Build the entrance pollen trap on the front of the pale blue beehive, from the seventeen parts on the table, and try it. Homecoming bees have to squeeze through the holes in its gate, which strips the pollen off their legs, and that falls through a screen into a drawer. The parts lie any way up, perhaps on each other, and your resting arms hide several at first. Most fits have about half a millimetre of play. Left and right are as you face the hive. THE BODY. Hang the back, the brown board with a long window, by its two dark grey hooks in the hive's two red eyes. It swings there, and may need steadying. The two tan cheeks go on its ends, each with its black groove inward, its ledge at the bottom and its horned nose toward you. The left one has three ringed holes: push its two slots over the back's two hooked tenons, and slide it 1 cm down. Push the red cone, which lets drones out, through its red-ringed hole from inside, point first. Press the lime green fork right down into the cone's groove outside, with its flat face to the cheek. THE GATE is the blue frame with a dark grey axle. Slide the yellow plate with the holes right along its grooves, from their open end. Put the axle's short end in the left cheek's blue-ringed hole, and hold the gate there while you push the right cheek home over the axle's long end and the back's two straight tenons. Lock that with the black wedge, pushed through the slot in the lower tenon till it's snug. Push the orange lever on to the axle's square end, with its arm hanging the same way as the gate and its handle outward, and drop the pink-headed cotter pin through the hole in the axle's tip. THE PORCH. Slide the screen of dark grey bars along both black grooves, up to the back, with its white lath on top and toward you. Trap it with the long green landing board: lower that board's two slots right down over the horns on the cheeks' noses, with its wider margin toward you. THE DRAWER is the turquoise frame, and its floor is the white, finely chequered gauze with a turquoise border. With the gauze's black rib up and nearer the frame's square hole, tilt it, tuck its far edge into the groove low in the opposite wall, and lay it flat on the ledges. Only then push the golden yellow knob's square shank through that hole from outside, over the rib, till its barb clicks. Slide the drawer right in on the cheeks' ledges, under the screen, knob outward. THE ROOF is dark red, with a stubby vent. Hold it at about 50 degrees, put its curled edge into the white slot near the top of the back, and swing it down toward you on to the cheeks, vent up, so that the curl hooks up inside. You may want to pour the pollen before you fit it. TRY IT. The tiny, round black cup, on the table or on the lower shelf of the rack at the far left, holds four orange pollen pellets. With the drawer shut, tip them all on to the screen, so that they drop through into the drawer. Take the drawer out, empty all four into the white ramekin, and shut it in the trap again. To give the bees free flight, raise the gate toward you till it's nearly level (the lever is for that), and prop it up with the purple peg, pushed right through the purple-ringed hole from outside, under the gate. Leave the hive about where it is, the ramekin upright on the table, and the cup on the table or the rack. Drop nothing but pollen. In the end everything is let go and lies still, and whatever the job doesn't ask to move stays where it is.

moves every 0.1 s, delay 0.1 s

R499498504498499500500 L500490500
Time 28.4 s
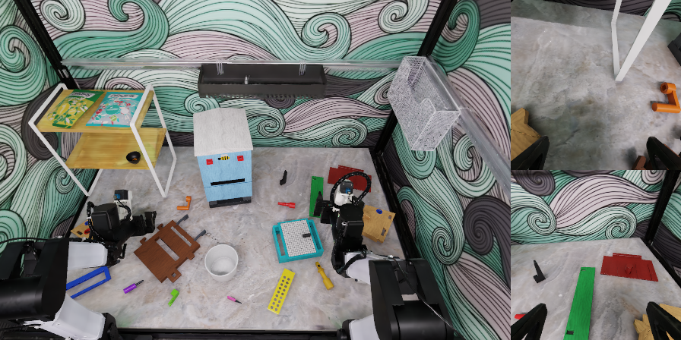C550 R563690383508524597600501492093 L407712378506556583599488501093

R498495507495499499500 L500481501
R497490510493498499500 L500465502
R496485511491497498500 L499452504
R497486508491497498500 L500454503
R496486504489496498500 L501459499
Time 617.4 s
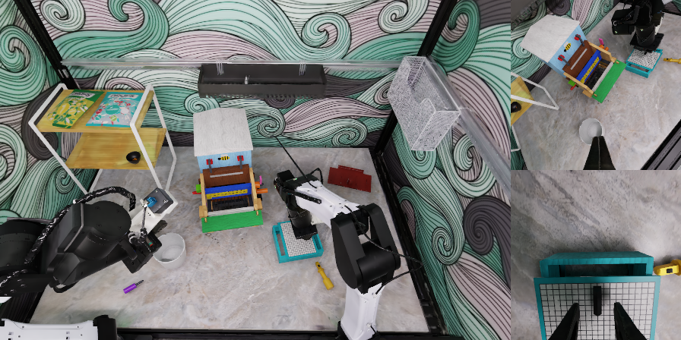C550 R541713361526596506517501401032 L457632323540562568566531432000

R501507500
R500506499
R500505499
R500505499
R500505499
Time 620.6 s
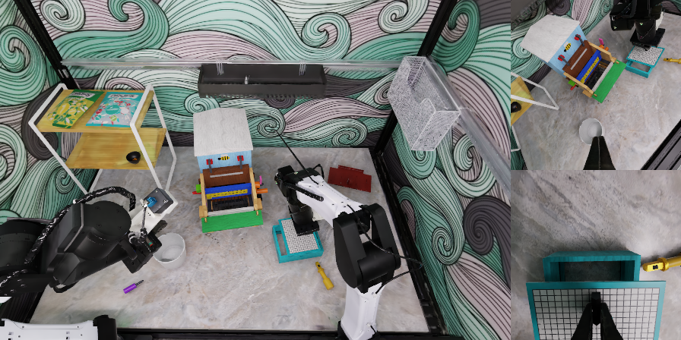C550 R541708360526597502518498402008 L457632323540562568566531432000

R499487503504500501493
R499492502
R500498501
hold
hold
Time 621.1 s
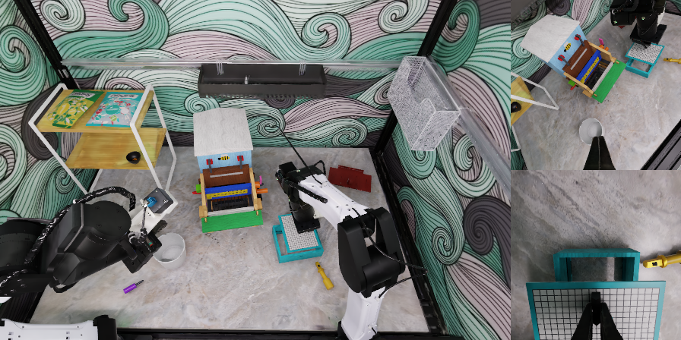C550 R541705360525597505518501402008 L457632323540562568566531432000

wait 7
R507502509501501500493
R513502517502502500493
R522503528503503500493
R528504536504503500493
R527504535504501500493
R529504534504501499493
R530503533505500499493
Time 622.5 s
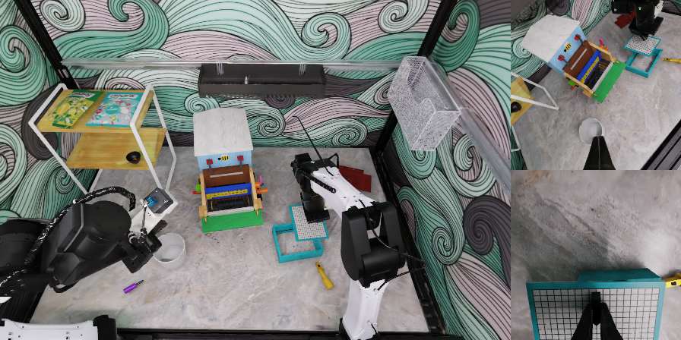C550 R551706371524597507511504401008 L457632323540562568566531432000

R527502530505500499493
R530503530505500498493
R532502530505500498493
R526502526504500498493
R530503525504500498493
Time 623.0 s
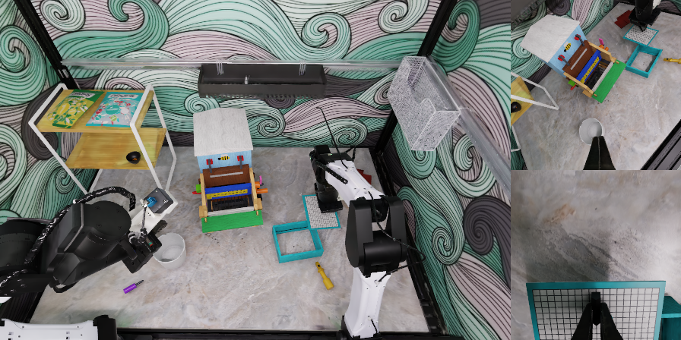C550 R564706380524596510507509401008 L457632323540562568566531432000

R533503525504500497493
R526502522504499498493
R529506518503499497493
R530509514502498497493
R525519502498494498493
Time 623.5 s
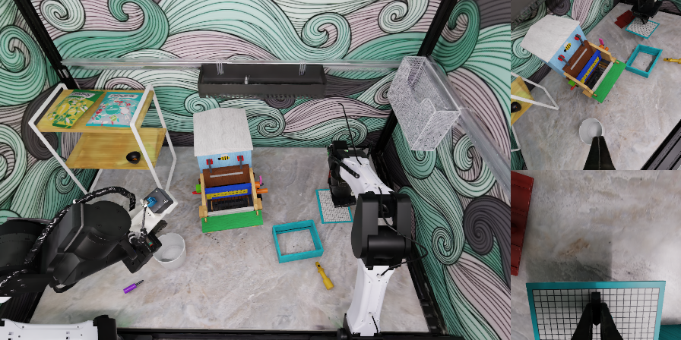C550 R574708385526596511505510401008 L457632323540562568566531432000

R518526492495491499493
R509527487493490500493
R502526488494491500493
R500522494497492501493
R499522495498494501493
